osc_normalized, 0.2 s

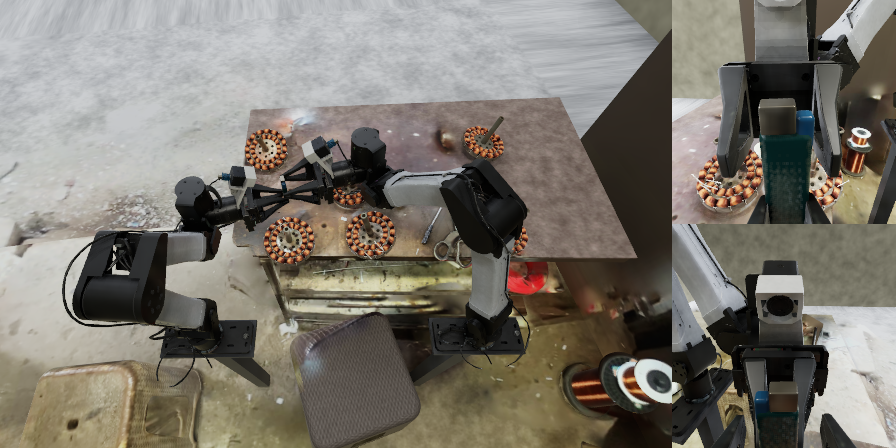R 268 119 240, -26 97 0, 97 26 -1, 46. L 261 134 208, 27 -96 0, -96 -27 1, 21. Camera -198 22 862, 51 -1 -86, -1 -100 0

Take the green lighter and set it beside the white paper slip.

[0.000, 0.000, 0.000, 0.003, -0.005, 0.001, 0.94, 0.004, 0.002, -0.003, -0.001, 0.008, 0.004, 1.00]
